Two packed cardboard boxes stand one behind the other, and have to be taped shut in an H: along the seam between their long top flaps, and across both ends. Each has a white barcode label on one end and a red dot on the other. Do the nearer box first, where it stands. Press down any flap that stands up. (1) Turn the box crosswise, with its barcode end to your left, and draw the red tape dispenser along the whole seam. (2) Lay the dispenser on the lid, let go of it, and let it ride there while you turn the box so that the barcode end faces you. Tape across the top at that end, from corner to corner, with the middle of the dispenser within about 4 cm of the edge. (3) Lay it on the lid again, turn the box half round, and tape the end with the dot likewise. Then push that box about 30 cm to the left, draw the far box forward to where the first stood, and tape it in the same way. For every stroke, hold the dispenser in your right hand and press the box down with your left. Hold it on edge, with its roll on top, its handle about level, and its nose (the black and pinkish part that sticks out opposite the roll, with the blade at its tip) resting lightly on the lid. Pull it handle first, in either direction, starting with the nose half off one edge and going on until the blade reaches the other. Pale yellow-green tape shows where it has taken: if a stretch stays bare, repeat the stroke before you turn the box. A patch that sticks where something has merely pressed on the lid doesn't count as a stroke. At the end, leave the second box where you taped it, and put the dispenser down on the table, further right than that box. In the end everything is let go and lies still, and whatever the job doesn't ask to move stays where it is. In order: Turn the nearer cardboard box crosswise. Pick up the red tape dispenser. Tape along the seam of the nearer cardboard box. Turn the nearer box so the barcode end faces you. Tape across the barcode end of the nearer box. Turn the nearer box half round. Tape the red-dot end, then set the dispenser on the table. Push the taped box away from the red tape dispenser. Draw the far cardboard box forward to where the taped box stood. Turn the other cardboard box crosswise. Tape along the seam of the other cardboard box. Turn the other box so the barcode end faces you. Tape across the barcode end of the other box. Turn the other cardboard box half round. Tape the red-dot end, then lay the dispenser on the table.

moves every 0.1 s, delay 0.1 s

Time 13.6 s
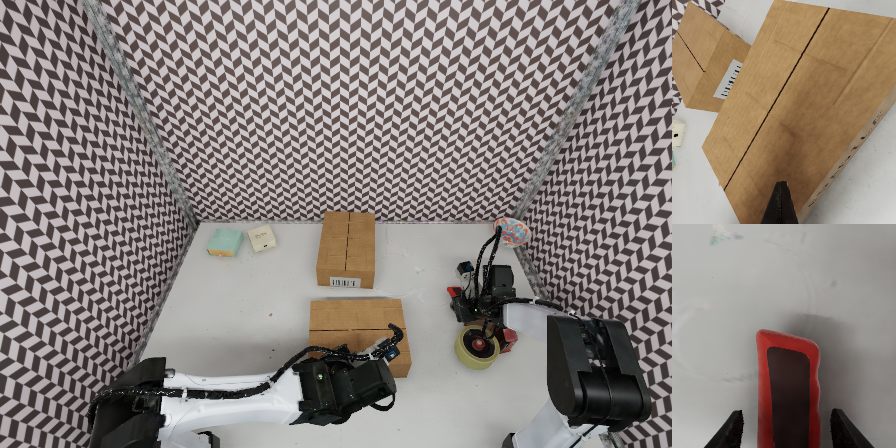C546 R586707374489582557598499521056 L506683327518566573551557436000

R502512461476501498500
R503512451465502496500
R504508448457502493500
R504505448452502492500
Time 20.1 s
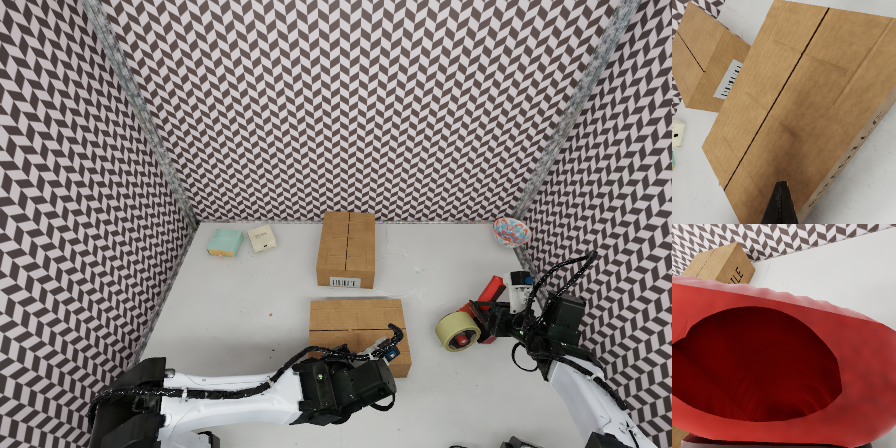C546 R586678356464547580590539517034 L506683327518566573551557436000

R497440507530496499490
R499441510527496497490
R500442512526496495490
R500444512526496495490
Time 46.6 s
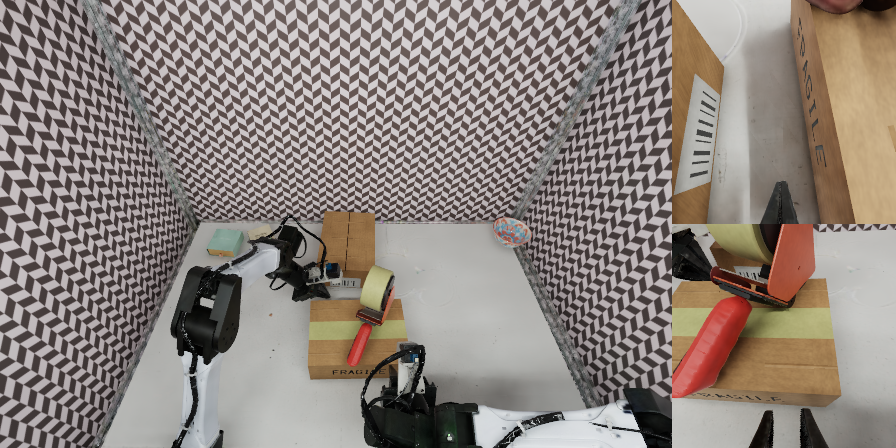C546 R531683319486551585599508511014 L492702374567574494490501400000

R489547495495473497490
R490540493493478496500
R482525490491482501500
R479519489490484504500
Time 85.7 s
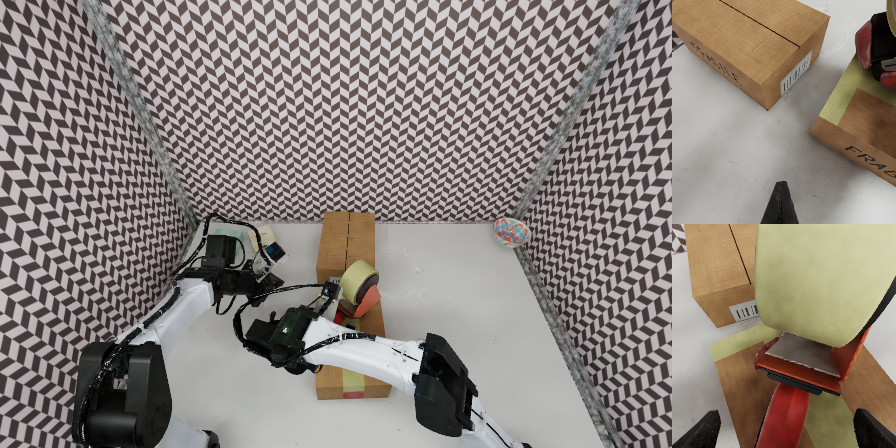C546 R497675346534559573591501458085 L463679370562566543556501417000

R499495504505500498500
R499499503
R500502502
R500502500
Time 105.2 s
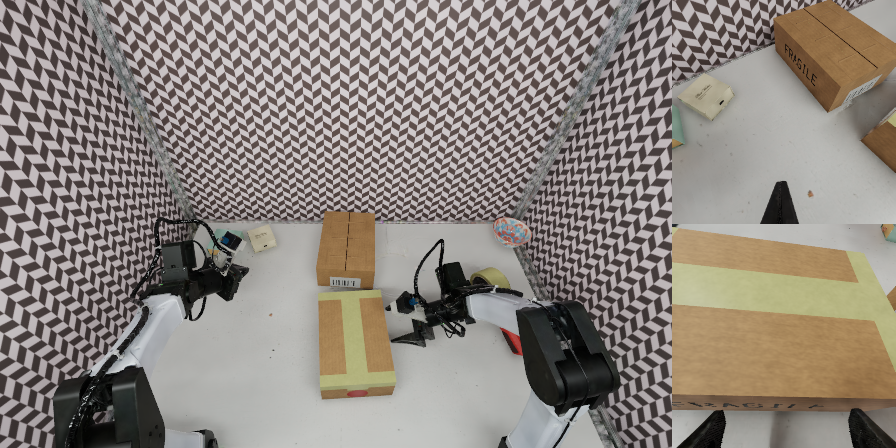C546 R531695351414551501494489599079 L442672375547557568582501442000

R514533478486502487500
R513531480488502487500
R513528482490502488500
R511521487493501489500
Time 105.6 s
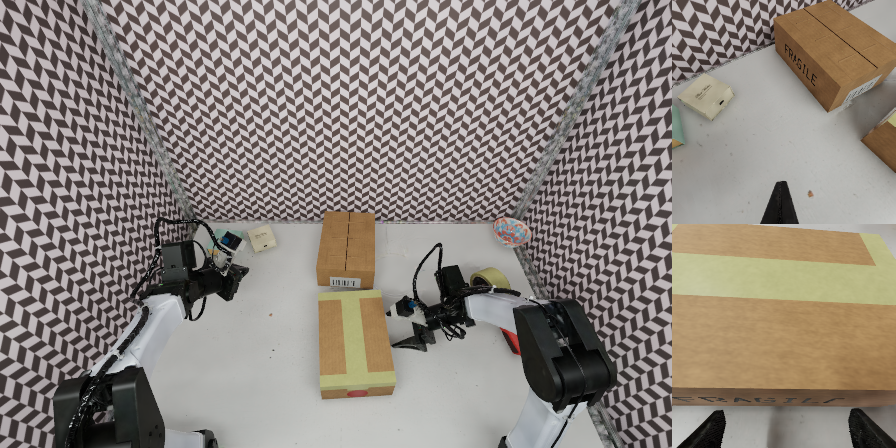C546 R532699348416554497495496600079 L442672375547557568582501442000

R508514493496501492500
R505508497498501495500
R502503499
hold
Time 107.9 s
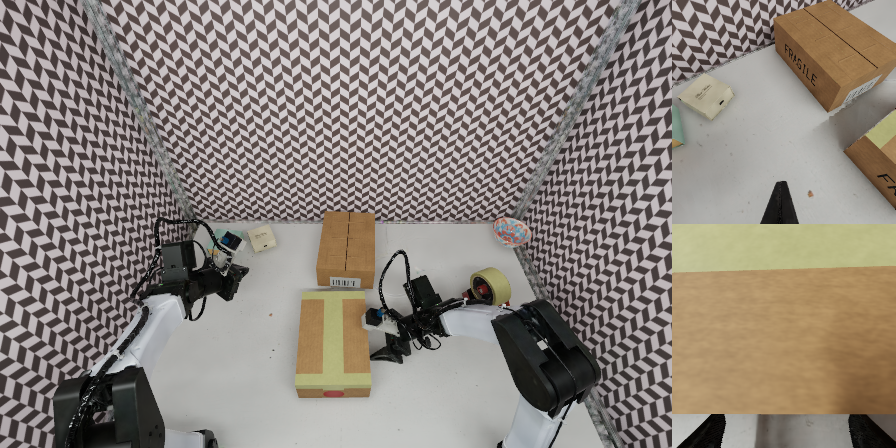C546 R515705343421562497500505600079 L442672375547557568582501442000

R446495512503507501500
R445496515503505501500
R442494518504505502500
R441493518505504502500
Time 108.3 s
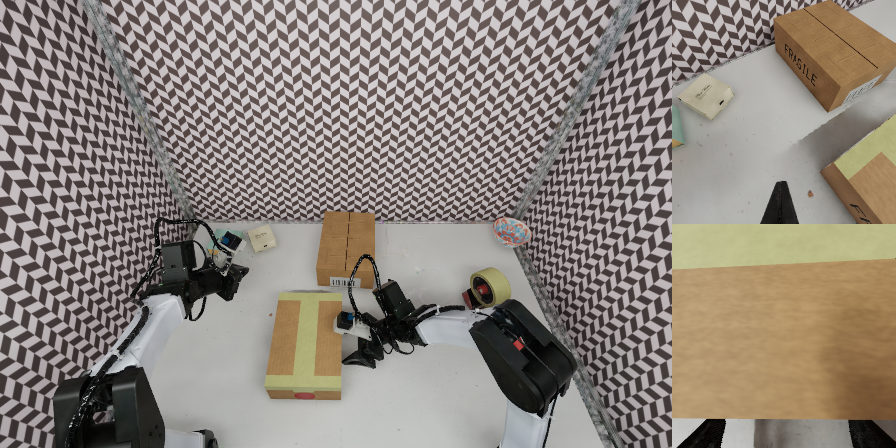C546 R499706341422563497502508600079 L442672375547557568582501442000

R441493517505504502500
R441493516505504502500
R442493515505504502500
R442494515504504502500
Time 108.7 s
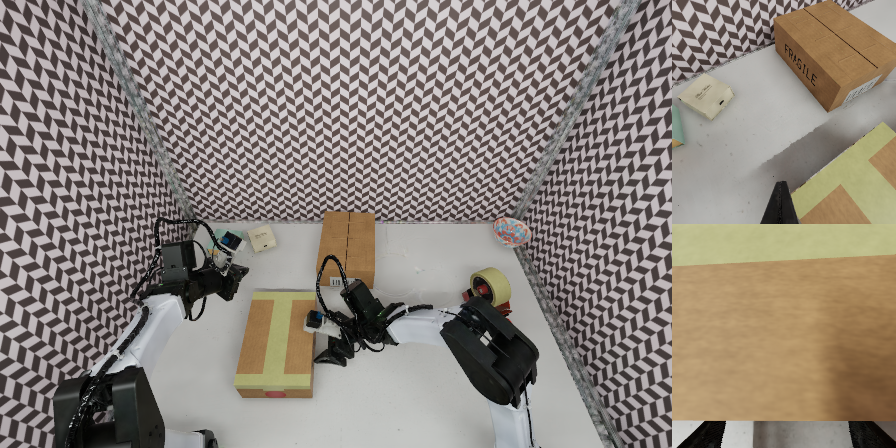C546 R482706342423563496501507600079 L442672375547557568582501442000

R442495514504504502500 L500502499499501500500
R442496513503504501500 L500504498498501500500
R446495511504503502500 L505509504493504501500
R448494511504502502500 L510515510489506502500
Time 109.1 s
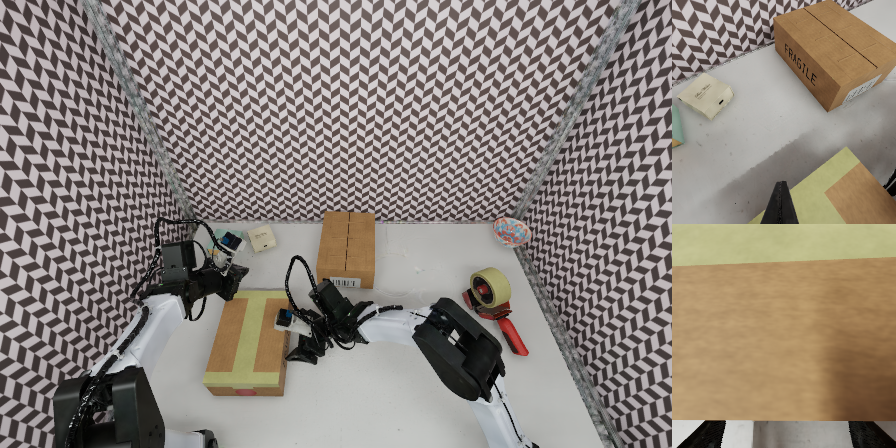C546 R462706344422563497501506600079 L442673374547558567582500442000

R465493510505502503500 L521522529485510504500
R479492511505501504500 L532527542485512505500
R503494511504503503500 L541533551487512507500
R516493514503504502500 L543538553490510507500
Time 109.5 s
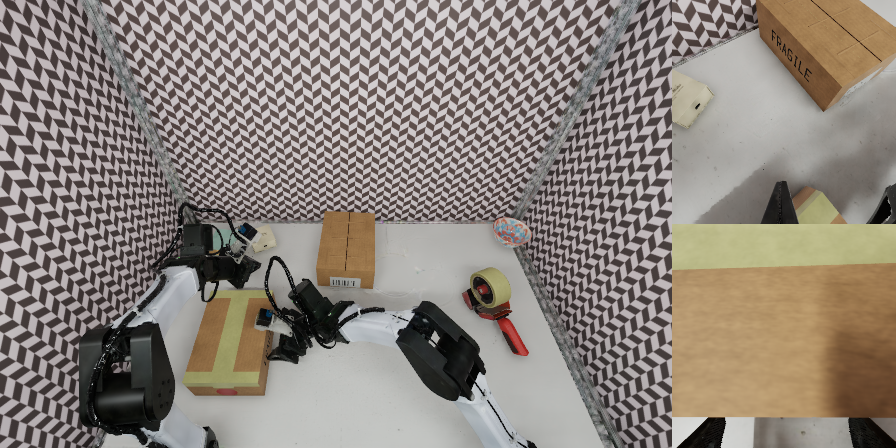C546 R455705344422562497500505600079 L449679385552566554576494435000

R532489521501508501488 L543539554493508508500
R543477530500511501488 L543538556497507507500
R552459544500515504479 L542536556500505507500
R557451550500516505485 L541535555502504506500
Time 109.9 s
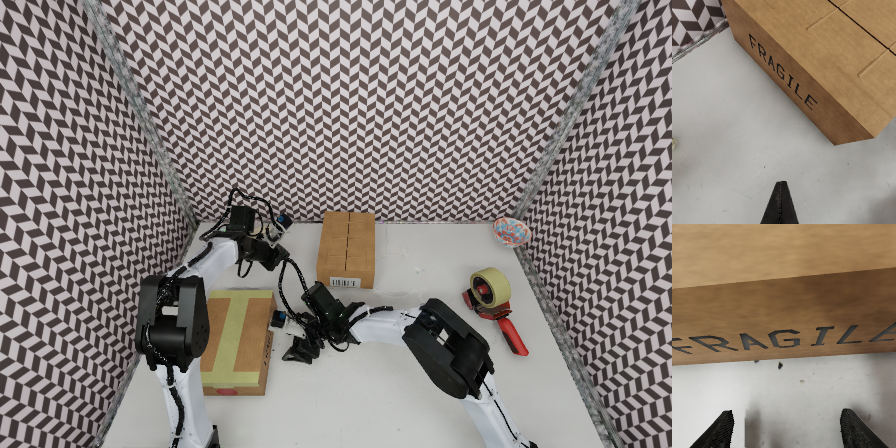C546 R466709345425566499507510599065 L464691403553573544568495427000

R561452550500515505478 L535530546503503505500
R563458546500514504485 L529526538503502504500
R564463543500512504478 L517517522
R565465541501511504486 L509510514
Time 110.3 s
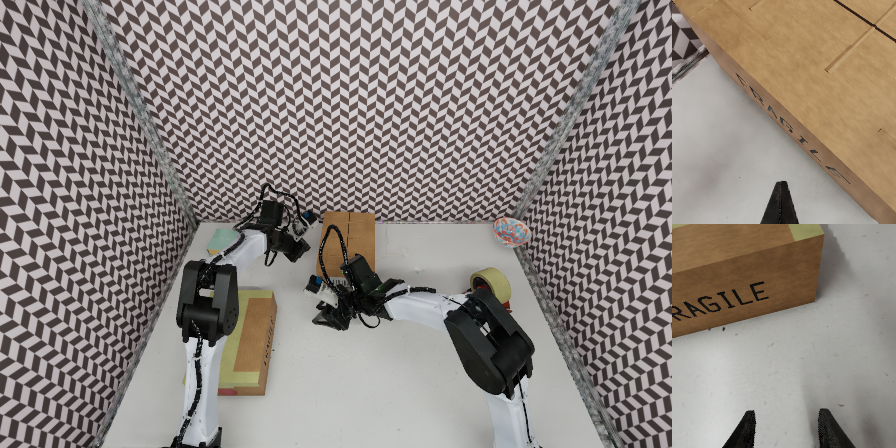C546 R486696361424564511525513596036 L476700416552574543564500423000

R565465543503509506478 L503505506
R565464544505508506485 L502504506
R563466547508507507486 L502505504
R561466551511507508493 L502505504
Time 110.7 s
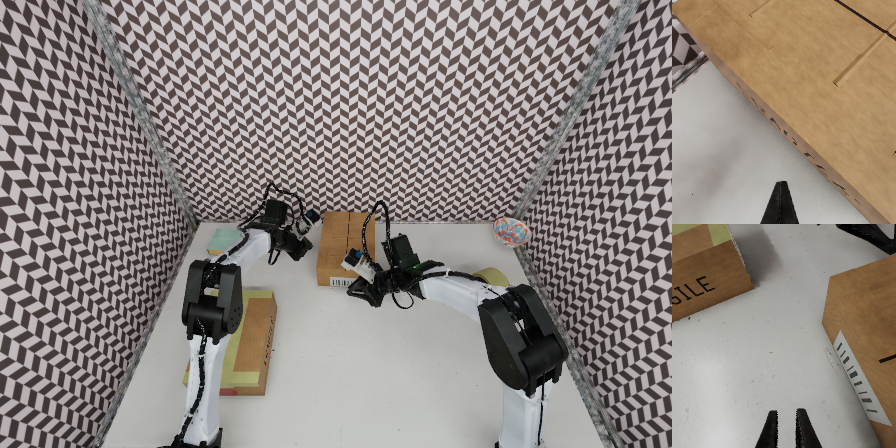C546 R508690375424562520538517591010 L477701418551574544564501423000

R556467562516507510492 L502506504
R553470571521508511500 L502505504
R540491577522508511500 L502505503
R529513578522508510500 L502505501
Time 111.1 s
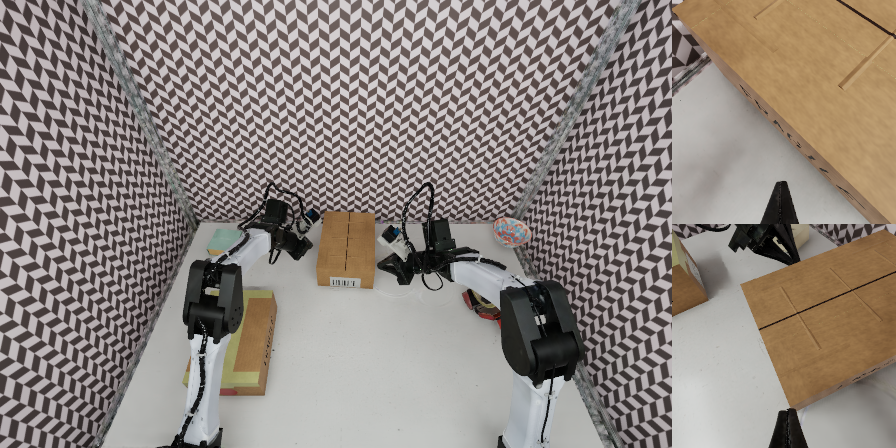C546 R528683392423553535548512587000 L477701419551574545565502424000

R511531568518506508500 L501503499
R500535560516505506500
R495522544513503504500
R495509533512502503500
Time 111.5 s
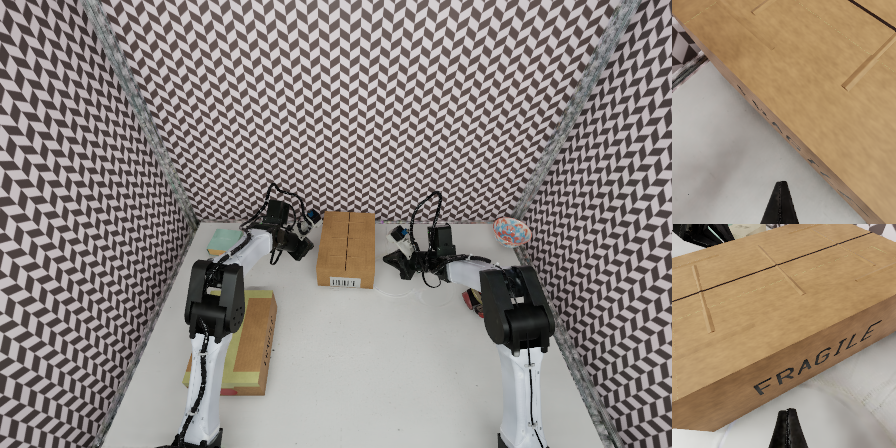C546 R533702409422546543553509585000 L478702419551574544565501424000

R497494523511501502500
R499487519510501502500
R500487516509501501500
R501489513507501501500
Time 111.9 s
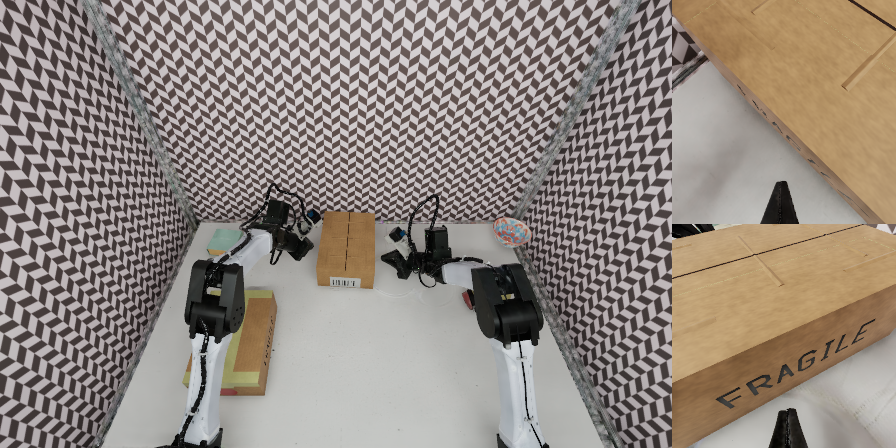C546 R533703412422543545553507585000 L478702419551574544565501424000

R501491512507501501500
R501491512506501501500
R501493511506501501500
R501496507504501500500
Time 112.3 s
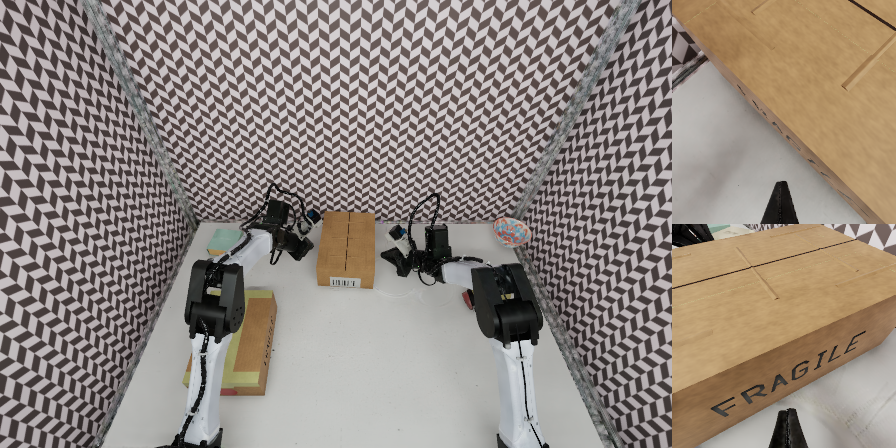C546 R532701414422541547553504585000 L478702419551574544565501424000

R501500503
hold
R501502500
R501502500
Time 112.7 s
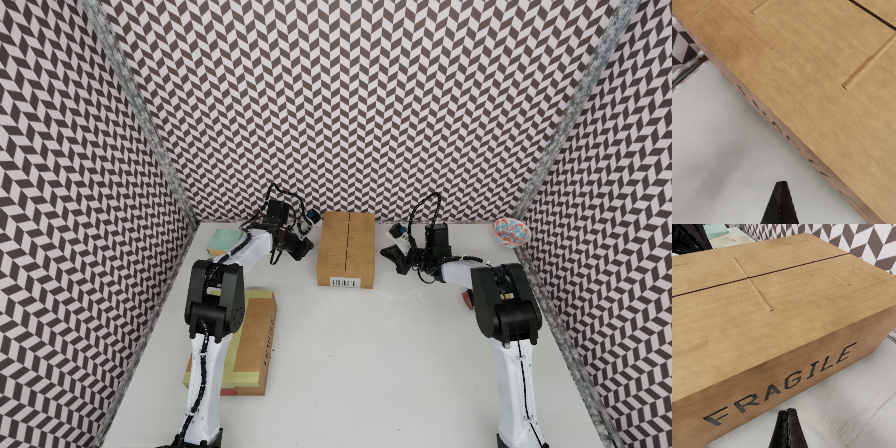C546 R532700415422539548553502585000 L478702419550574544565501424000

R501502500
R501502500
R501502500
hold
hold
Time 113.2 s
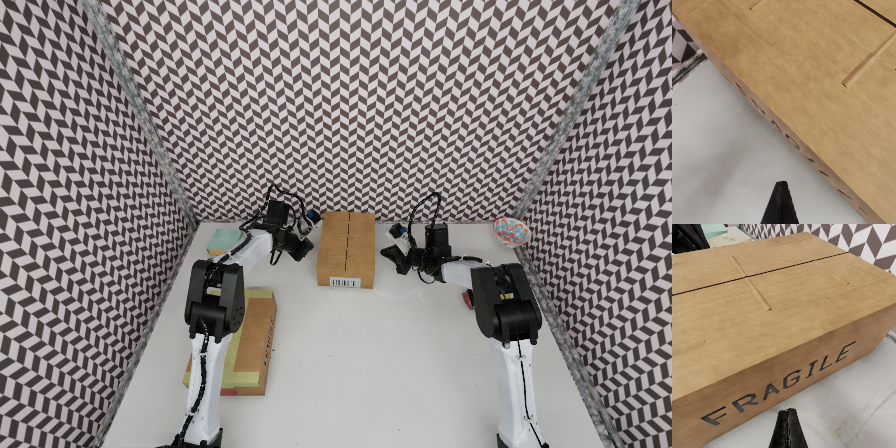C546 R532700415422539549553502584000 L478703419550574544565501424000

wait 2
R498501500 L501500501499497500500
R496501500499501500500 L501501500497494501500
R490501501 L506502500495491503500
R485500502 L513502498494488505500
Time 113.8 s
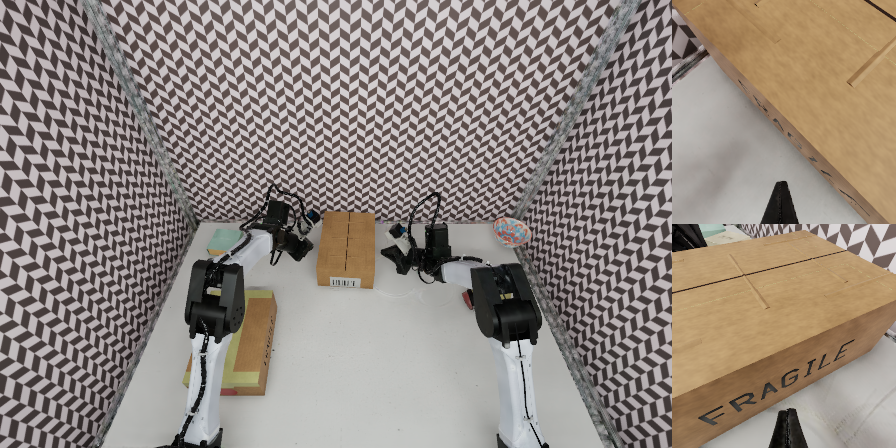C546 R533701415423540549554502584000 L477703418549575544567500426000

R478500502 L519499499494488506500
R476498503 L521498501495487506500
R477496503 L520498503496487505500
R479494504 L518504503495488504500
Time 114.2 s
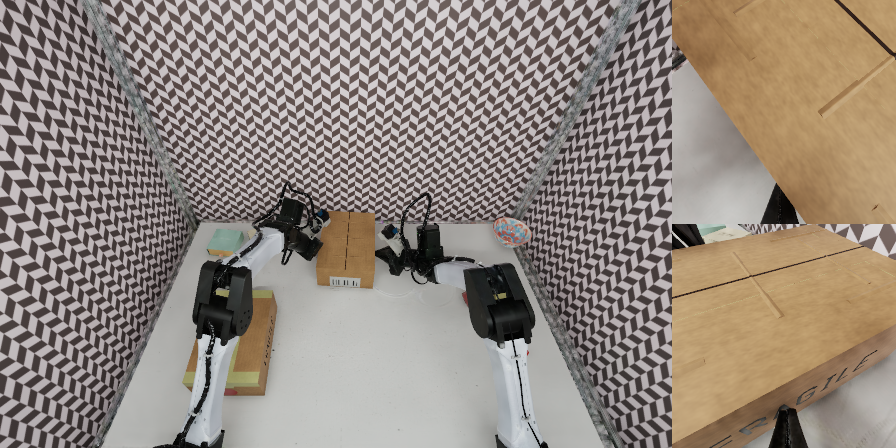C546 R528702416424541550556503583000 L482701417538581546576501435000

R477493500502498502500 L523503503498493501500
R476490497503496502500 L528500503501498499500
R476489483504495503500 L530498491504502496500
R477488471505494503500 L533496481506504495500
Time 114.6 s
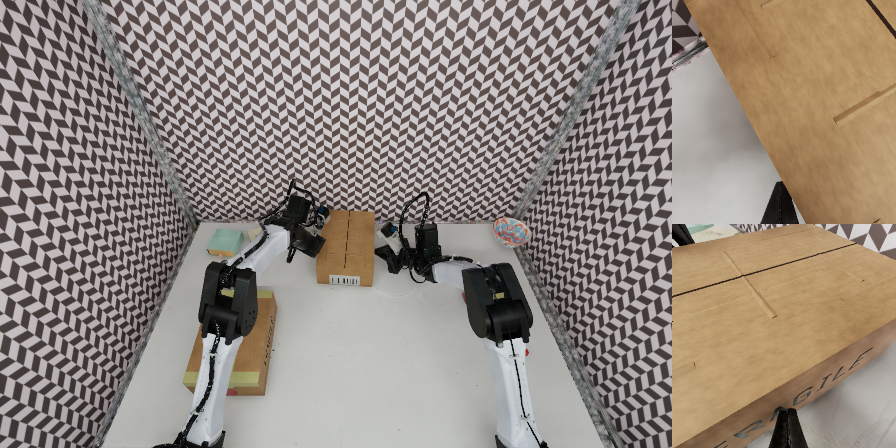C546 R528702418426542552558502581000 L482701419530582548582504443000

R478488455505493503500 L534496463506506494500
R479482444504491503500 L536489451506507493500
R479474440505490504500 L537484445506508492500
R478471439506489505500 L536482445506508492500
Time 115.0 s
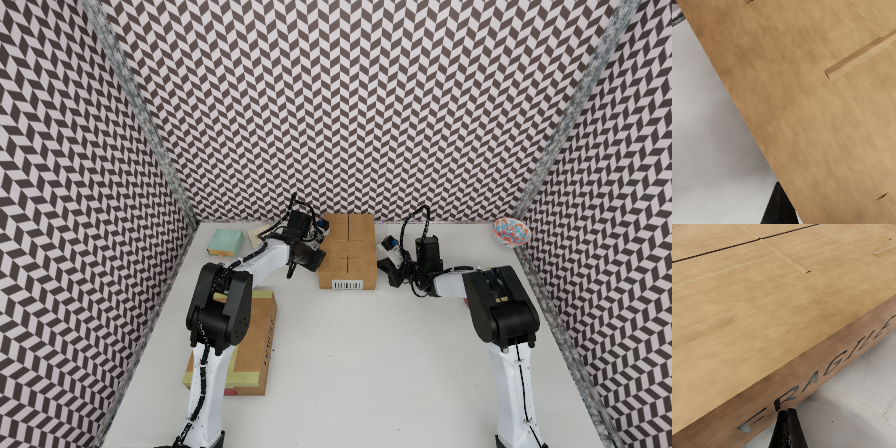C546 R529707407427544552559502580000 L482705407529583549583504444000

R477472438506489505500 L535481450507508492500
R476472438506488506500 L533480453508508491500
R475472438506487506500 L532479454509507491500
R475472438506487507500 L532479455509507490500
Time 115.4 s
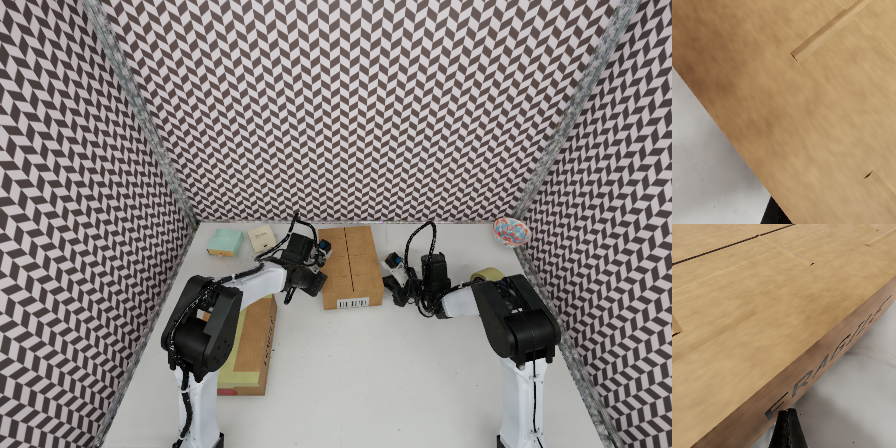C546 R530706390428546552559502581000 L483706387530583547582503442000

R475473438506487507500 L532478456509507490500
R475473437506486507500 L531477458510506490500
R475474436506486508500 L530478458510506490500
R475474434506485508500 L530478457510505490500
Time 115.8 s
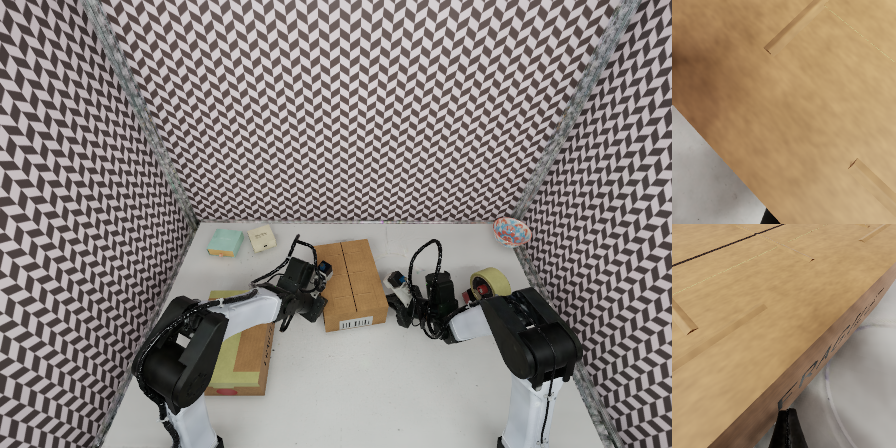C546 R530706375428547552559501581000 L484707369531582547581503441000

R476474434506485508500 L529478457510505489500
R476475433505485508500 L528478457510504489500
R476475433505485509500 L528477459510504489500
R477476433504485509500 L528477460510504488500
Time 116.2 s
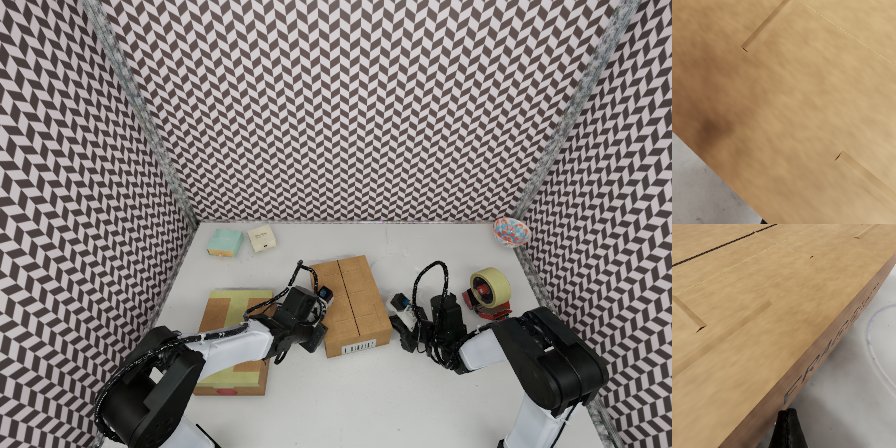C546 R531706356428547550557501582000 L485708349532582548580504440000

R476476440504484509500 L530477468509506488500
R476477446504483509500 L530476474509507487500
R479477459504482509500 L528476488508508487500
R481478466504481510500 L525475496507509487500
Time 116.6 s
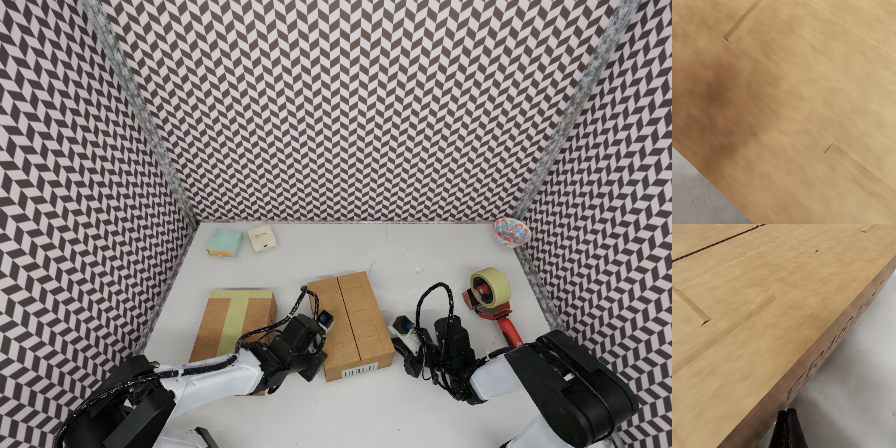C546 R531706344427549548556501583000 L485708337533581548578506438000

R494483471502482508500 L512478500506510489500
R507487472500483507500 L500481499505512491500
R519494469496485500500 L491481501502519499500
R528505468492490492500 L482485503500524508500
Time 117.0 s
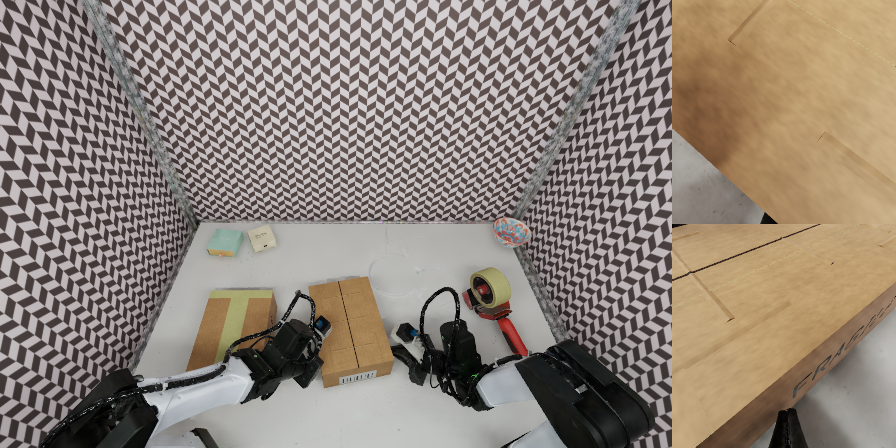C546 R531704338421546541548504588000 L484706334539579547574503433000

R525510460489491483500 L484486517496533516500
R521510454486490478500 L489482530494542519500
R512501463489490480500 L503479551495546509500
R507495475492491483500 L511480559496548498500
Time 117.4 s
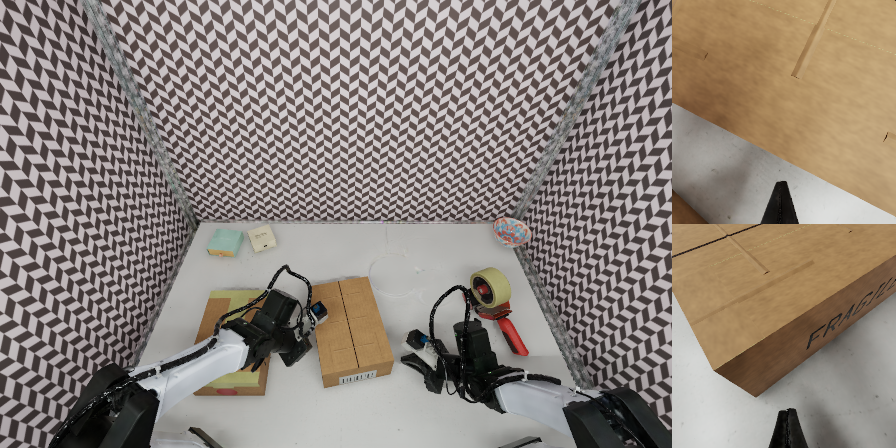C546 R538703331425557533543503590000 L478701345538586535555510417000

R502496484495494489500 L515492555497545486500
R501496491498496494500 L519499550499542478500
R501497494500498498500 L515508531499530480500
R500495498 L513510520499520484500
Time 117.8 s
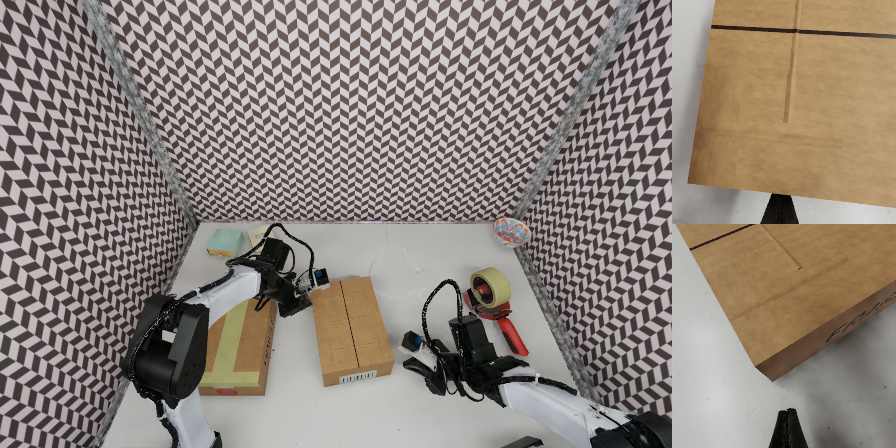C546 R538701328430566526538504592000 L479700368553583516523504403000

R499493500502498500500 L510503506500512489500
R499493500503498500500 L510497502501508492500
R499493500503498500500 L509494501501505493500
R499494500 L508494501500504494500
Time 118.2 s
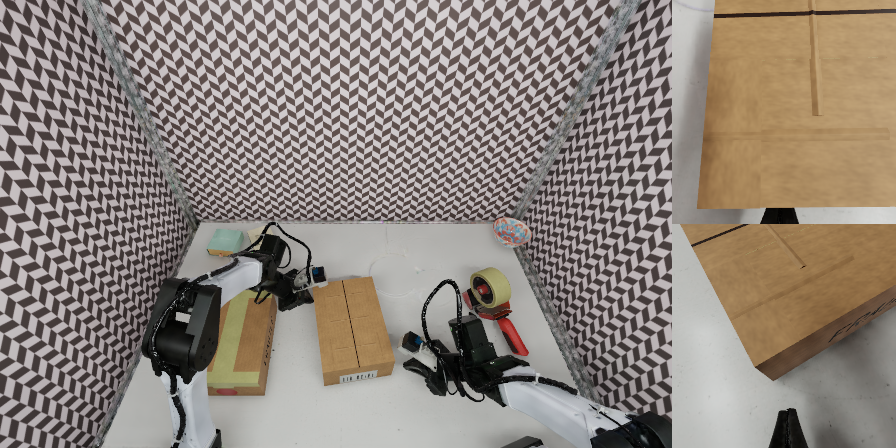C546 R538701327430567526538503593000 L480704371560580509513502401000

R499494500 L508494502500503494500
R498495500 L508494501500503494500
R499497500 L507495501500503495500
L504497501500502497500
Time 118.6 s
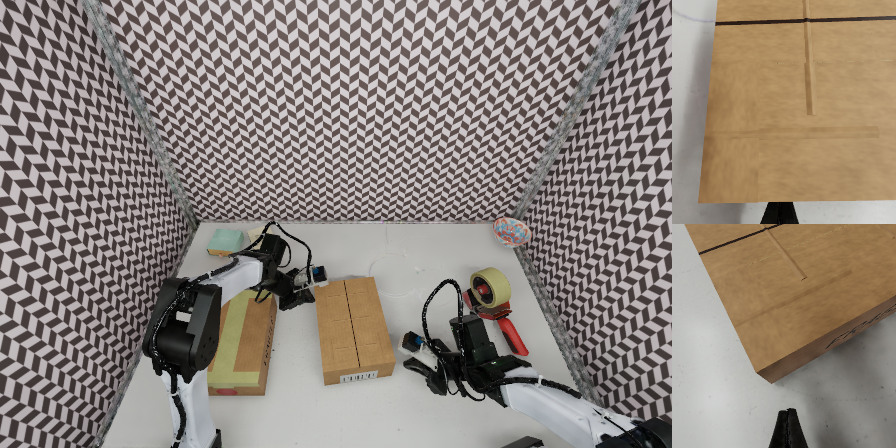C546 R538700327430566527537501593000 L482703371563577508511502401000

L502498500
hold
hold
hold
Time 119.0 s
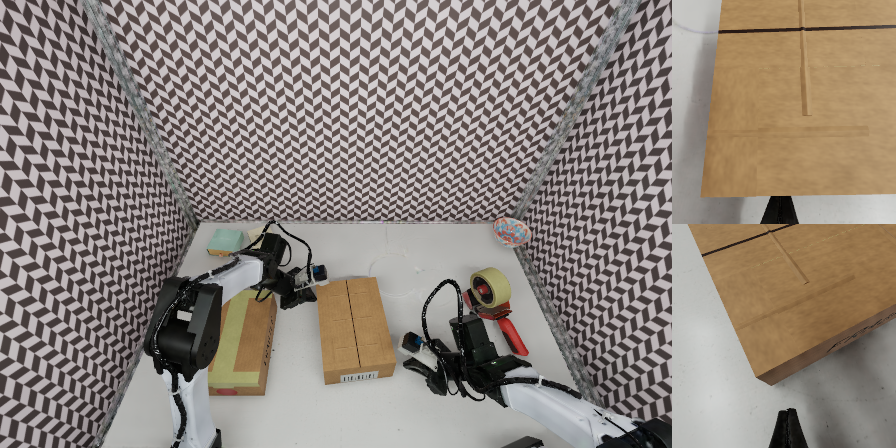C546 R538700327430566526536501593000 L482702371564576507509502400000

hold
R498499506
R497498512501500501500
R494499520501501501500 L500501501
R492500525501502501500 L501501501
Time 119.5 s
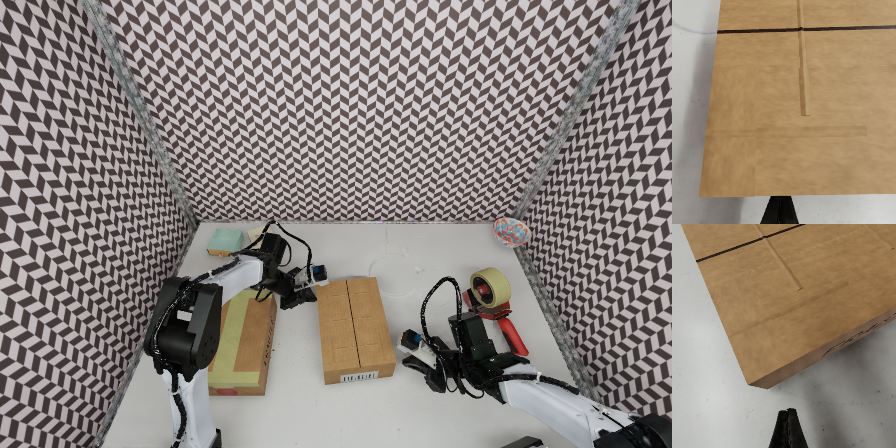C546 R537700330430567526536502593000 L482702371565576507509501400000

R487499521501503501500 L502501502
R484498517501505501500 L503501502499499501500
R481497508501509502500 L506502506498498502500
R480498503500513503500 L510503509498498503500
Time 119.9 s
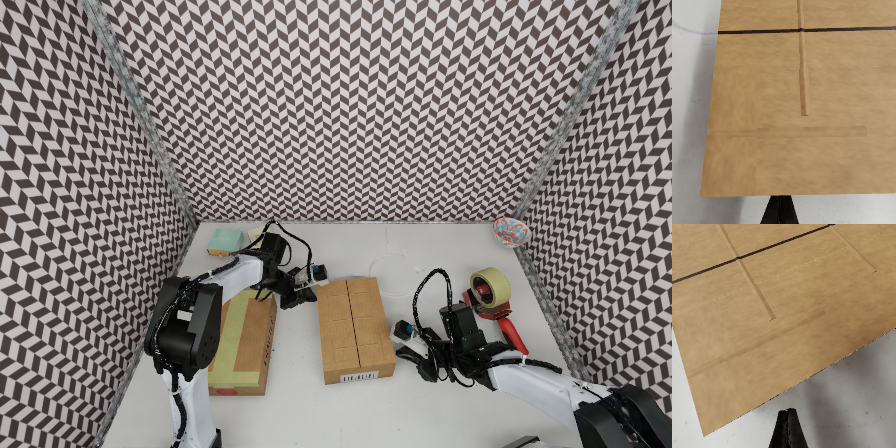C546 R534699334430566527537501593000 L482702371565576507509501400000

R479498497500517504500 L517503515498498505500
R477498491501520505500 L523505517497498507500
R474497489502520506500 L528506516497498507500
R473496491502521507500 L529507515497498508500
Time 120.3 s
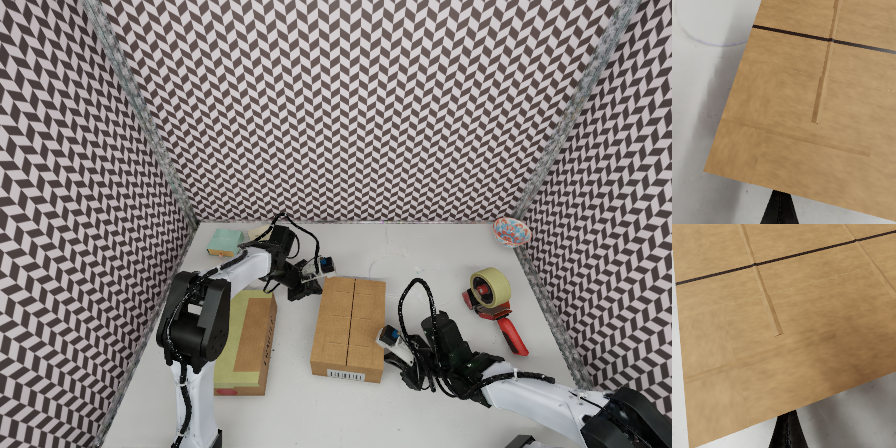C546 R525700330433566533545501589000 L488701377563577507510501400000

R474497495502522507500 L529509511497497509500
R474497498502522507500 L530509509497497509500
R473499501502522507500 L531509505497496509500
R473500503502521506500 L532509503497496509500
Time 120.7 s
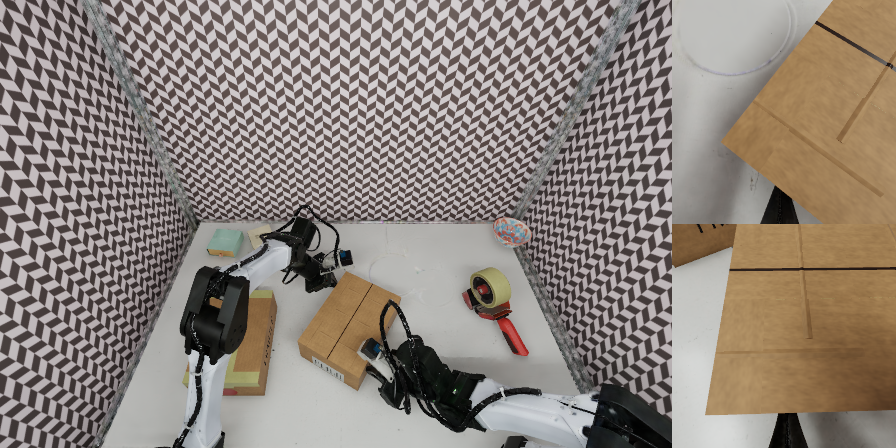C546 R515700323435564541554501584000 L499700382560580507509501400000

R471496508503521507500 L533509500497496509500
R469490512504520508500 L533509498497496509500
R468488515504520508500 L533510493497496510500
R469489516504520508500 L532511490497496510500
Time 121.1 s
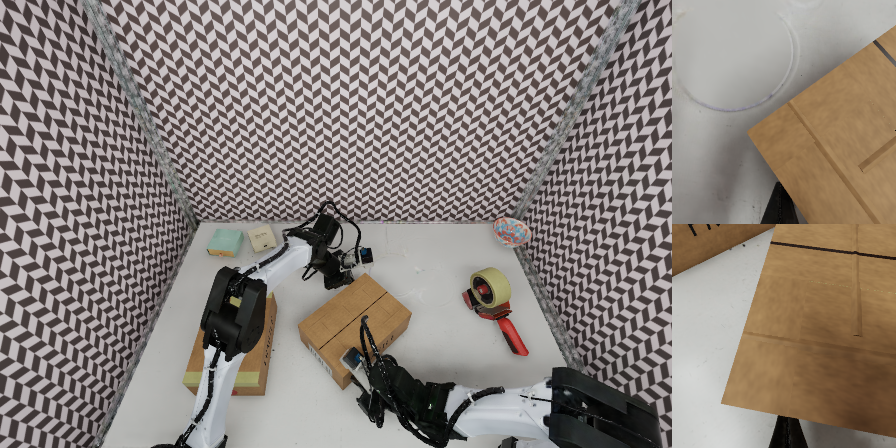C546 R505703321441565548564501577000 L510700383557582507509502400000

R470491519505520507500 L531512485497496510500
R472493520505520506500 L530513482497496510500
R474494522505519506500 L528513480497497510500
R476495523504519505500 L528513480497497510500
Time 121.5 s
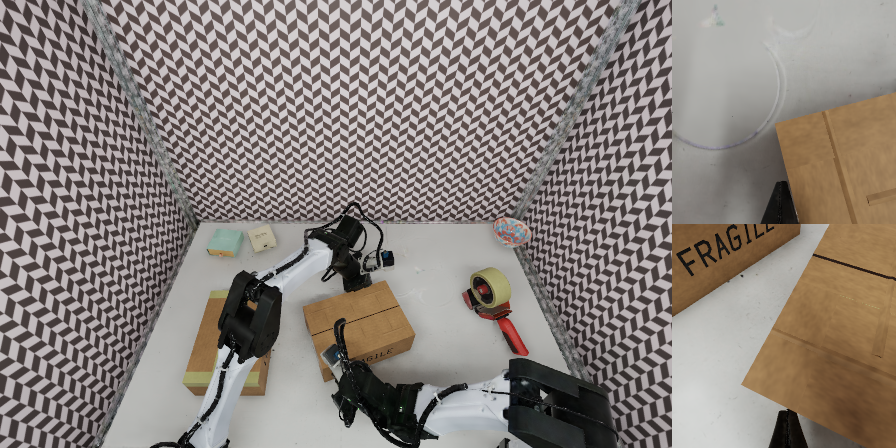C546 R494701323446562557573501569000 L522699379553584506509502400000

R481496523504517504500 L523514481497497510500
R486498522503515503500 L518514481497498509500
R496501512503512502500 L508515489497498509500
R503504504502510500500 L499517496497498508500
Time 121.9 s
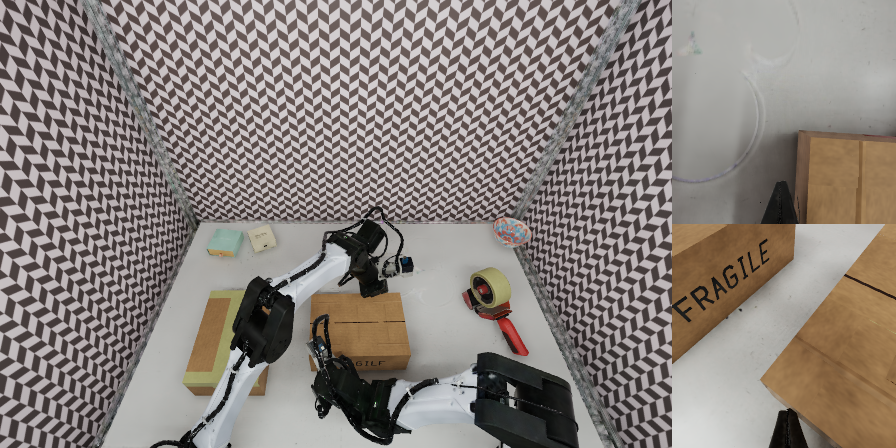C546 R486700328450559563579503561000 L531698375551586506508502400000

R517508491500509495500 L492510511500495508500
R525512482498507491500 L487502522504493507500
R548512476495507484500 L477479528512486506500
R569509475492507479500 L469458529519481504500
